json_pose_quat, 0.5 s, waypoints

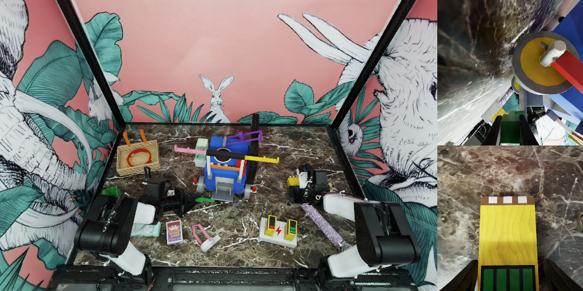R 334 -289 17, 56 4 -83, 7 -100 0, 71. L 281 138 53, 36 -83 -43, 66 -9 74, 18. Camera -122 55 888, 63 0 -77, 0 -100 1
{"right": {"position": [0.334, -0.289, 0.017], "rotation": [0.010, -0.955, -0.034, -0.294], "gripper": 0.071}, "left": {"position": [0.281, 0.138, 0.053], "rotation": [0.534, 0.736, 0.413, -0.052], "gripper": 0.018}}

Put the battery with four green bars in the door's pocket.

{"right": {"position": [0.334, -0.288, 0.016], "rotation": [0.011, -0.955, -0.036, -0.294], "gripper": 0.054}, "left": {"gripper": 0.005}}
